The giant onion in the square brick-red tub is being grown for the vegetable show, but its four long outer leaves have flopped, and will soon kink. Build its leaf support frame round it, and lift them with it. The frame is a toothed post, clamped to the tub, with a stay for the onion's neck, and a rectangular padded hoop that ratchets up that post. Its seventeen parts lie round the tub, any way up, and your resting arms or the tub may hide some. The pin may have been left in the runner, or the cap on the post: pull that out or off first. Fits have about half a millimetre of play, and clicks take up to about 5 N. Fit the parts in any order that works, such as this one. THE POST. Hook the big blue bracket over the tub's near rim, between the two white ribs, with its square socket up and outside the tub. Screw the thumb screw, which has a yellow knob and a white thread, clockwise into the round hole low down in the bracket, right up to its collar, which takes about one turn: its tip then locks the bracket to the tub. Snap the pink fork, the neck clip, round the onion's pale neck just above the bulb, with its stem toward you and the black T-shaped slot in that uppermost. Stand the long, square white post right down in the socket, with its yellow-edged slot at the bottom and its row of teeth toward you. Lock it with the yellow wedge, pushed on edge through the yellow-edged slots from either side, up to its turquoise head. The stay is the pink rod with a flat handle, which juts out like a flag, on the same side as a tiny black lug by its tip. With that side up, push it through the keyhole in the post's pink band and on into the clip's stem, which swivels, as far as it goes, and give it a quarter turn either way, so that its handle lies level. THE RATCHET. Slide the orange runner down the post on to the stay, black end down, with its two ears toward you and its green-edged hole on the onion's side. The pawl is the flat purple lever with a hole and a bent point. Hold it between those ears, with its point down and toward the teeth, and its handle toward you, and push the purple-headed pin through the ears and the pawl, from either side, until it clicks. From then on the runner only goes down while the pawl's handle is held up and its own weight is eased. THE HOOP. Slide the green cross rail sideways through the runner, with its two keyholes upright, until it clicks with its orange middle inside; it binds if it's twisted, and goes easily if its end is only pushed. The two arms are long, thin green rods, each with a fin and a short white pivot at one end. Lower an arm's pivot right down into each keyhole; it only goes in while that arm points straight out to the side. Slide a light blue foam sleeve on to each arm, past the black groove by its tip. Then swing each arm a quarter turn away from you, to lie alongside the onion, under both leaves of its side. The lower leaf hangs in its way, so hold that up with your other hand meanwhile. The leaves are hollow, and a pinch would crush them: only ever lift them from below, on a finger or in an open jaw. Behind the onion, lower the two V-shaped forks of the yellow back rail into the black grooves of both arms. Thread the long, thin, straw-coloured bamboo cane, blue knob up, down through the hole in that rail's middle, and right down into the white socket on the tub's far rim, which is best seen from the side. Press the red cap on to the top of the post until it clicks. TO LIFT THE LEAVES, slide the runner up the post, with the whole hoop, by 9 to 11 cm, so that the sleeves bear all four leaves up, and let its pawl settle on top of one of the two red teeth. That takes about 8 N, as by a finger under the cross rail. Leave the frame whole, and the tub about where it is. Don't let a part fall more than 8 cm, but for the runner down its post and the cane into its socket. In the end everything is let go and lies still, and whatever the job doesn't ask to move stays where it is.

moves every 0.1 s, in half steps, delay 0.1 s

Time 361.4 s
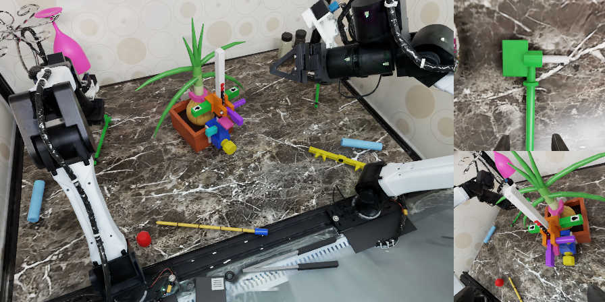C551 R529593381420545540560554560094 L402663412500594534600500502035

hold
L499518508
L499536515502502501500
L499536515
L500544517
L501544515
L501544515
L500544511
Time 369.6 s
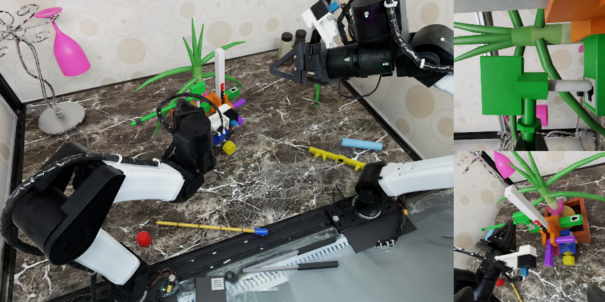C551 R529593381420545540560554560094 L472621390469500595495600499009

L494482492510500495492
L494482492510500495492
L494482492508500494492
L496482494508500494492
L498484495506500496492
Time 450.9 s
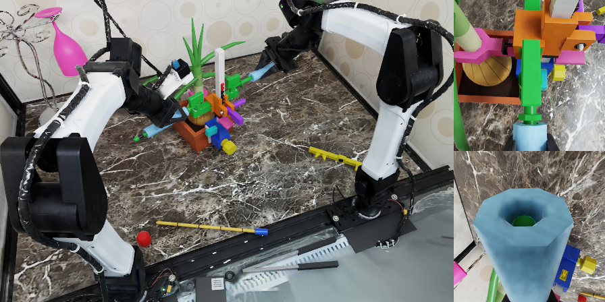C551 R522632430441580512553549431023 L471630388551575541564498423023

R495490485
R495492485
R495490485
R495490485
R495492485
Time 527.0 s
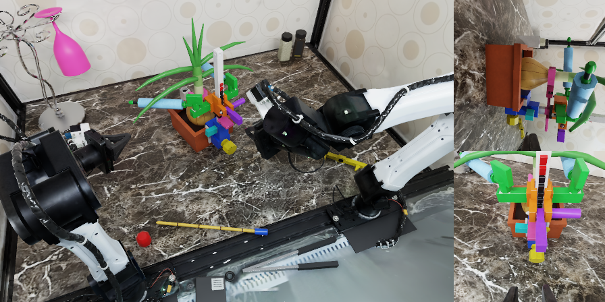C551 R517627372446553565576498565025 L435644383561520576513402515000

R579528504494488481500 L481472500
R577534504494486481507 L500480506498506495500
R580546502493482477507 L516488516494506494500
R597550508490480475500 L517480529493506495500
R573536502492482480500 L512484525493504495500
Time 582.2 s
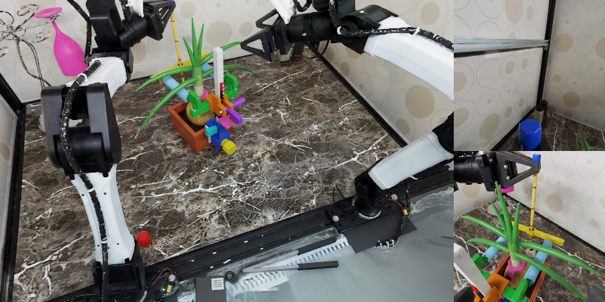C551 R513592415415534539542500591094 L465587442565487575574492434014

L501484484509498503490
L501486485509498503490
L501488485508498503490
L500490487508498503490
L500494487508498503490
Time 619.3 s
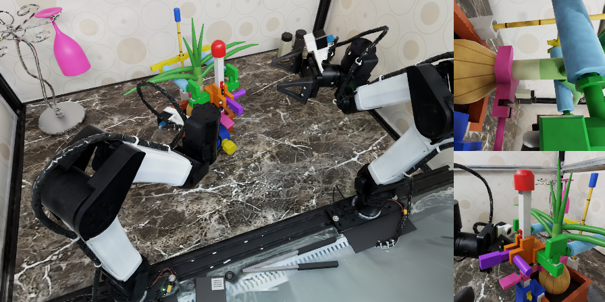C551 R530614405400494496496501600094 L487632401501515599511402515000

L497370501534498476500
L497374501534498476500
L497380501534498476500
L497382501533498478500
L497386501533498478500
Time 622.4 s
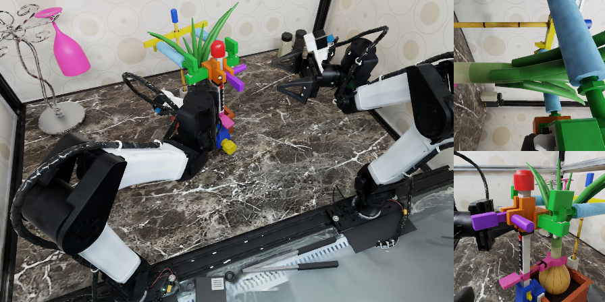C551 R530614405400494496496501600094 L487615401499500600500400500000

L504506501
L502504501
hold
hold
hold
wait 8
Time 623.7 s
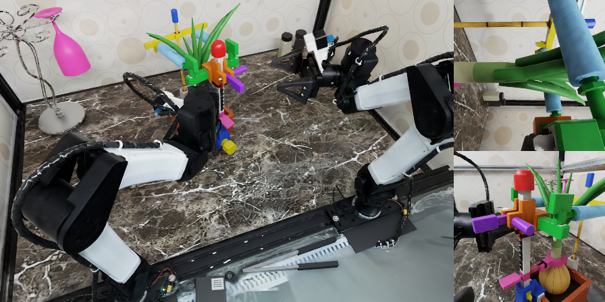C551 R530614405400494496496501600094 L487616401500500600500400500000

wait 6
L503502499
L505508498
L504514495
L504520495
L502524494
L503528497
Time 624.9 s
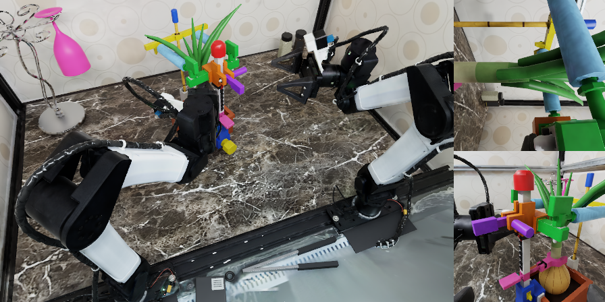C551 R530614405400494496496501600094 L487616401500498600499400498000

L503530497
L503534497494500504500
L501540496492500506500
L501542496491500507500
L503542497489500507500
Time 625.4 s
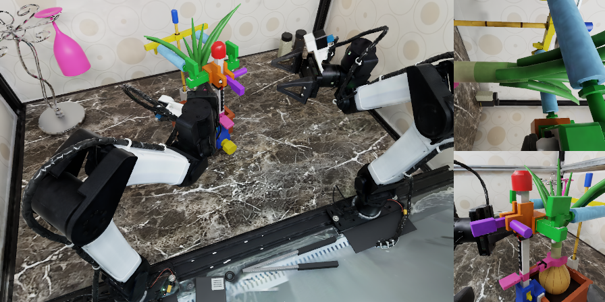C551 R530614405400494496496501600094 L486617401500494600496400494000

L505540498488500509500
L505538498488500509500
L503540499487500508500
L503542499486500510500
L503538499486500510500
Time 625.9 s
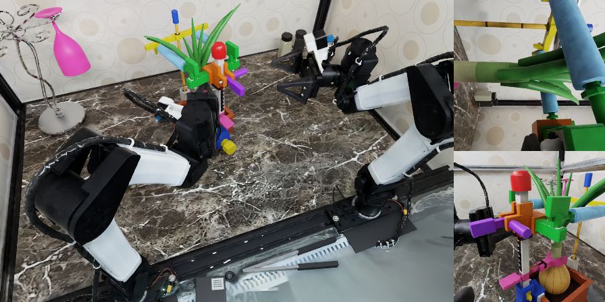C551 R530614405400494496496501600094 L486618401500494600497400494000

L503530499488498509500
L503520499492500506500
L503512499495500502500
L500506500
hold
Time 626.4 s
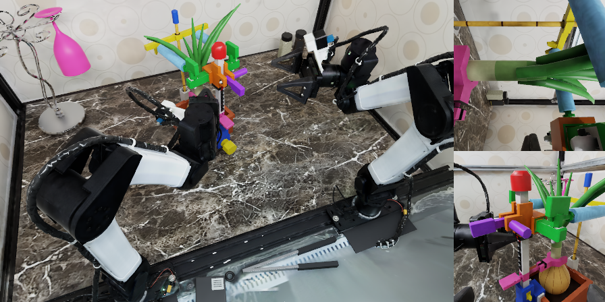C551 R530614405400494496496501600094 L487622401500500600500400500000

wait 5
L504496499503502499500
L511494500503504499500
L511494500
L508494501
L503494473
L501494449
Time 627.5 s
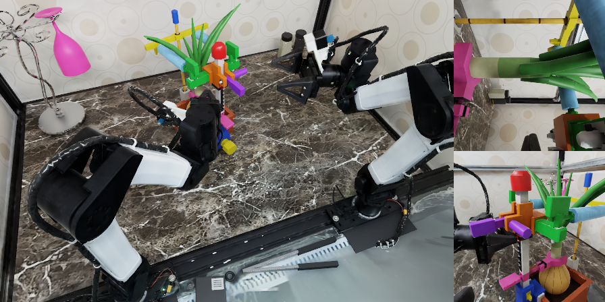C551 R530614405400494496496501600094 L488623400502500600501400500000

L488492424
L472474416506496496500
L464468428508494494500
L457476442506492496540
L454490456503492499540
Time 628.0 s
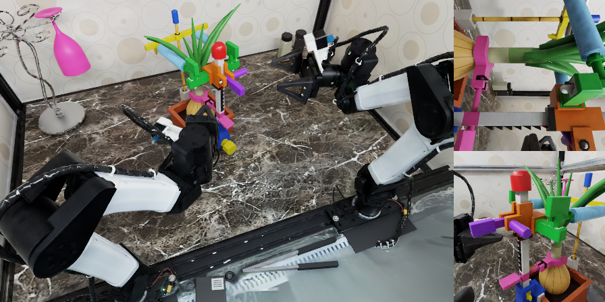C551 R530614405400494496496501600094 L485623385503499600500400499015

L456496463499494502540
L462494468499496502540
L473494480499496502540
L478498484499496502528
L480502485499498502513
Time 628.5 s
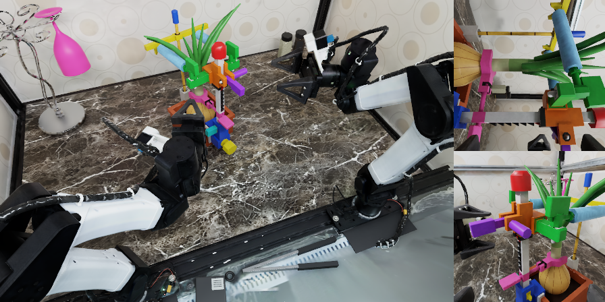C551 R530614405400494496496501600094 L480622379501499600499400499090

L478500484499498502505
L478494484
L482492485
L481496487
L483498488
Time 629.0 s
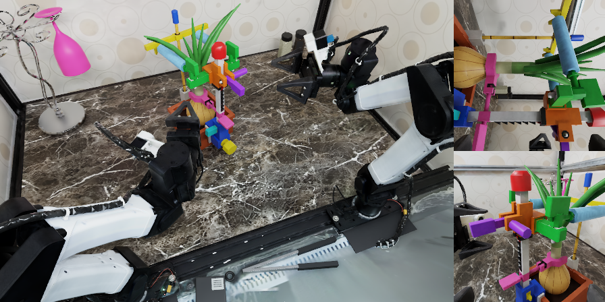C551 R530614405400494496496501600094 L477623376501500600500400500094

L487498494
L491496497
L492496499
L492496499
L492494499
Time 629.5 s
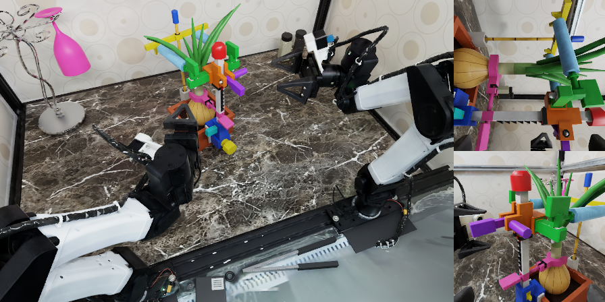C551 R530614405400494496496501600094 L477623375501500600500400500094

L492494499
L494494500
L496496499
hold
hold
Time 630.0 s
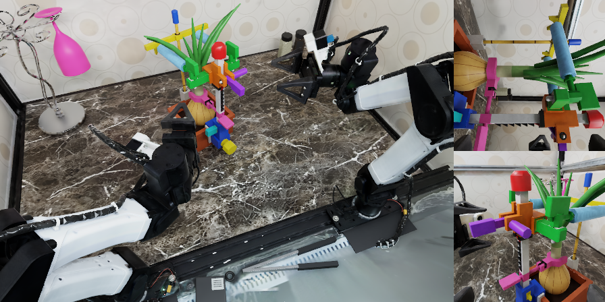C551 R530614405400494496496501600094 L475622375500499600500400499094

hold
hold
hold
hold
hold
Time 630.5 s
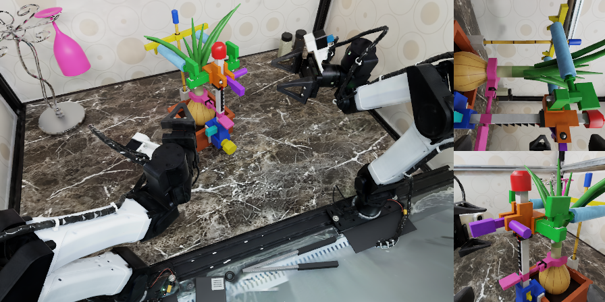C551 R530614405400494496496501600094 L475622375500500600500400500094

hold
hold
hold
hold
hold
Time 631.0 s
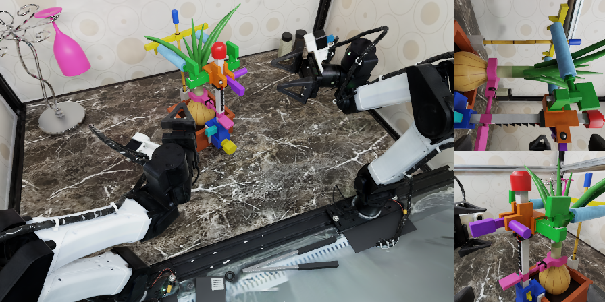C551 R530614405400494496496501600094 L475622375500500600500400500094

hold
hold
hold
hold
hold
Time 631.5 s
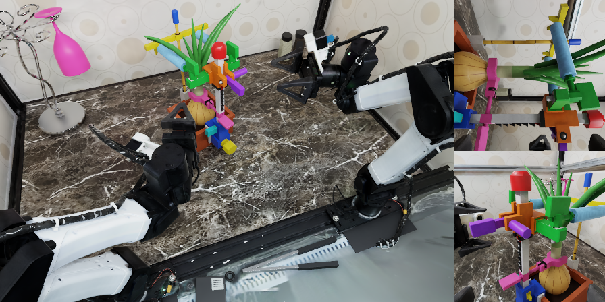C551 R530614405400494496496501600094 L475622375500500600500400500094

done
